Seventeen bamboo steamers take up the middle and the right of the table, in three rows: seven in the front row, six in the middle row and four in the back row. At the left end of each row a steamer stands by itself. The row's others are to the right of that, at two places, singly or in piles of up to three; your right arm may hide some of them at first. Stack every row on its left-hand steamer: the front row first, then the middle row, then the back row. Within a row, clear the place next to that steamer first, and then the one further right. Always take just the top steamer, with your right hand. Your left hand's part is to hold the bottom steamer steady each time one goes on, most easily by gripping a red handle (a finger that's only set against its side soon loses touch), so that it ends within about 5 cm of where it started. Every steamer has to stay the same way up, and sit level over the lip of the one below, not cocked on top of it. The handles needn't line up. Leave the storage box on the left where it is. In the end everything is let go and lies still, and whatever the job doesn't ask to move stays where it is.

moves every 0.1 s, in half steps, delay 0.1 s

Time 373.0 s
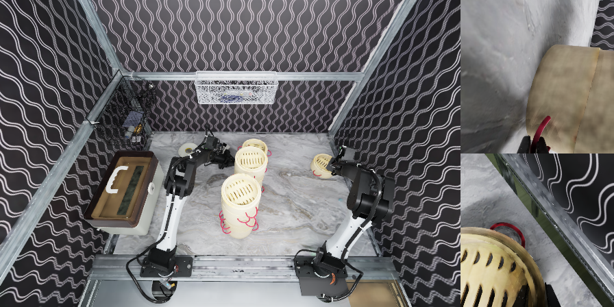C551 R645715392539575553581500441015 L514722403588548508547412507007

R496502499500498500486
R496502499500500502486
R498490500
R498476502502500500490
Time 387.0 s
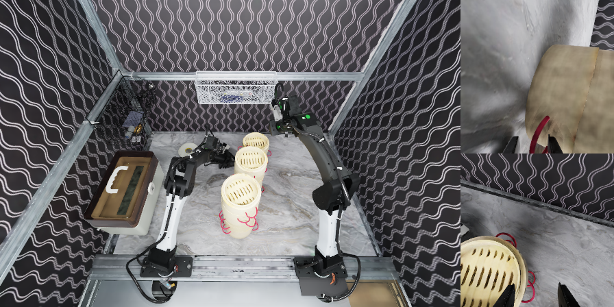C551 R557663410486576563597496526038 L514721403588547508547412507025

R592476466500496500500
R564462470506494501500
R553464476509492503500 L496496501500500502509
R549476478507492503500 L492490499500500502509
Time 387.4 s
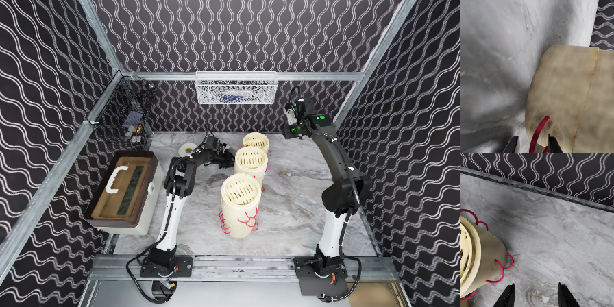C551 R571663407488579561597496524038 L514721403588547508547412506028

R540480482507494503500 L484474498498500502505
R533476489509494503500 L477460497
R519466493510496502500 L465434497
R507462495512494502500 L456410501
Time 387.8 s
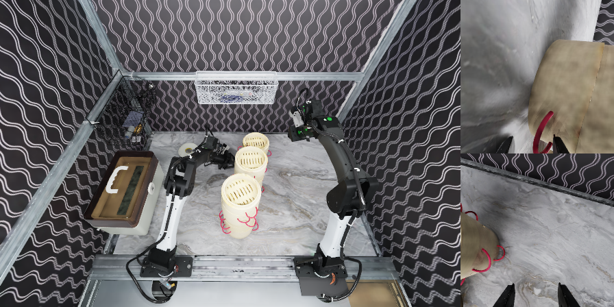C551 R576666405487580558597497526038 L513721402587549505548413508033

R503460493512496502500 L460412506
R503460493513496504500 L458418504506498497500
R503462493513498504500 L459436496
R503462493513498504500 L458452490
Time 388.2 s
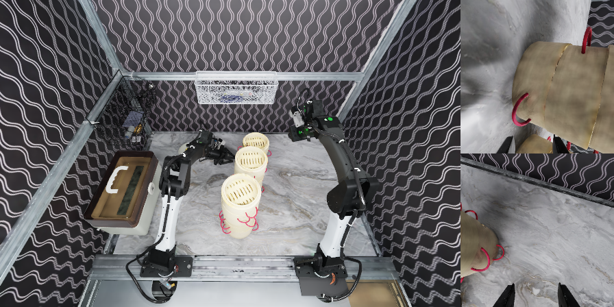C551 R576666405487580558596496527038 L507711403588548508547412506033

R505462493512498502500 L462462492
R505462495512498502500 L467464493
R505462495510498502500 L470464492
R505462493510498502500 L475460496
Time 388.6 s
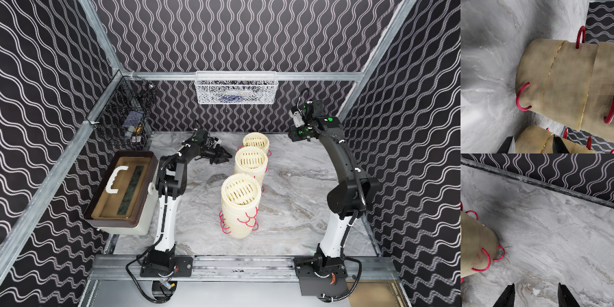C551 R576666405486580559596496527038 L502710402587548507547412508033

R505462493511498504500 L475456498
R505462495510498502500 L476456500
R505462495510498502500 L477456497
R505462495510498502500 L477458497
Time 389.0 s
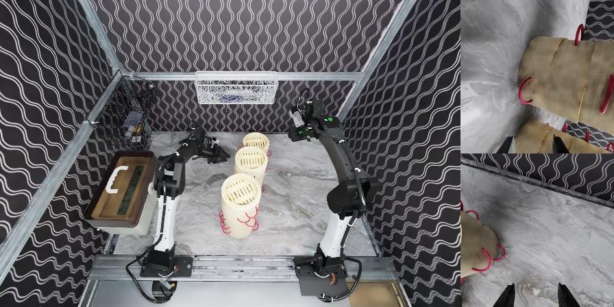C551 R576666405486580559596496527038 L500708402588548507547412508033

R505462493510500502500 L482462499
R505462495510500502500 L486464500
R505462495510500502500 L490466500
R505462495510500502500 L492468499
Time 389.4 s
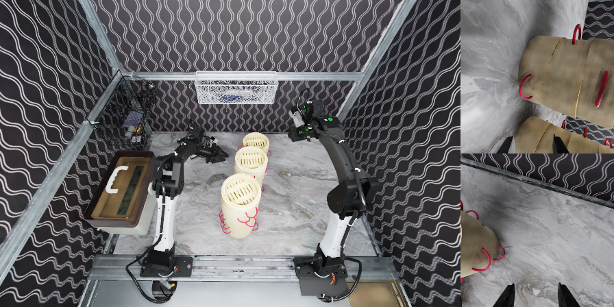C551 R576666405486580559596496527038 L498707402588548506547412508033

R505462493510500502500 L492468501
R505462493510500502500 L492468501
R505464495510500502500 L492468501
R505468495510500502500 L492468501
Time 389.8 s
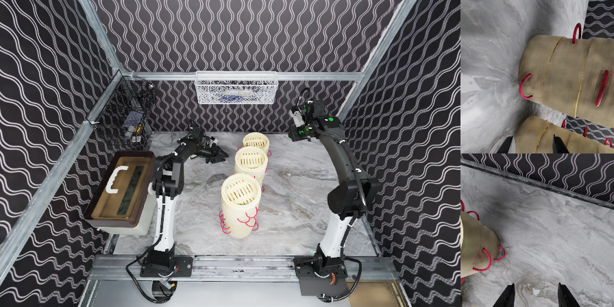C551 R576664405486579559596496527038 L498707401588548506548412508033

R506472497509500503500 L492468501
R506474497509500503500 L492468501
R506476497509500503500 L492470503
R506476497509500503500 L496480503
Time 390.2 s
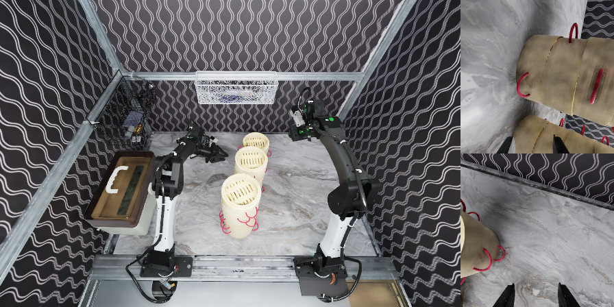C551 R576664405486579560596496527038 L497704402588548507547412507033

R506476497509500503500 L498494500
R505476495507500503500 L500504498
R505478495507500503500 L500508498
R504480497507498503500 L500508498
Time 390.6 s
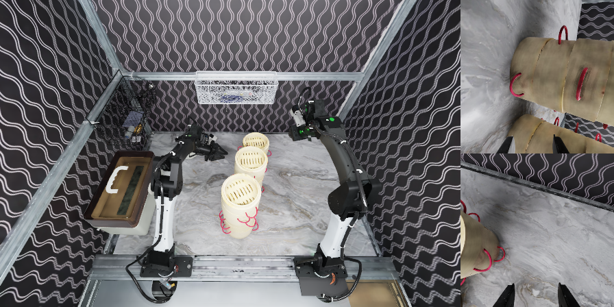C551 R576663405486578560596496527038 L497702402588547508547412506033

R502484498 L500506498
R502488498 L500508498
R502488498 L500508498
R502488498 L500508498
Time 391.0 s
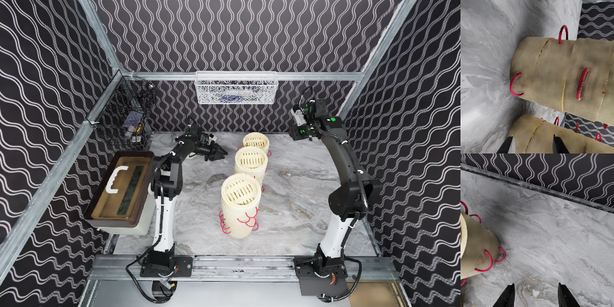C551 R576663405485578561596497528038 L497702402588547508547412506033

R502488498 L500508498
R502488498 L500508498
R504488497 L500508498
R504486497 L500506498
R502486498 L500508498
R502486498 L500506500
R502486498 L500506498
R502486498 L500506498
R502486498 L500506500
R502488498 L500506500
R502492500 L500506498
L500506498
L500506498
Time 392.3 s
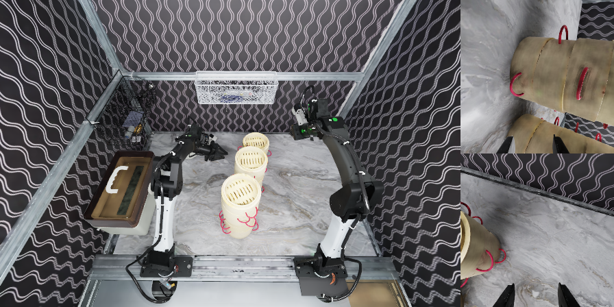C551 R576660405485576563596497528038 L497702402588547508547412506033

R500504500 L500506500
R500504500 L500506500
R500504500 L500506500
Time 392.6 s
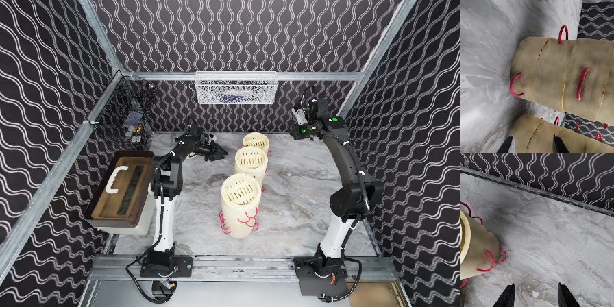C551 R576661405484576563596497528038 L497702402588547508547412506033

done
